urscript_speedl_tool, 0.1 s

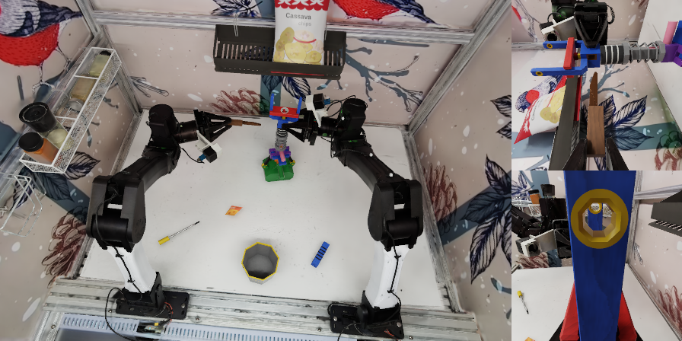R 101 651 573, -98 1 17, 17 0 98, 32. L -76 653 570, 95 3 32, -3 100 0, 14. Camera 935, 1 85 53, 100 -1 0

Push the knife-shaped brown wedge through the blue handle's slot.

speedl(in_tool([0.000, 0.000, 0.000, 0.00, 0.00, 0.00]), a=5) # right
rq_move(255) # right
speedl(in_tool([0.000, 0.000, 0.000, 0.00, 0.00, 0.00]), a=5) # left
rq_move(255) # left
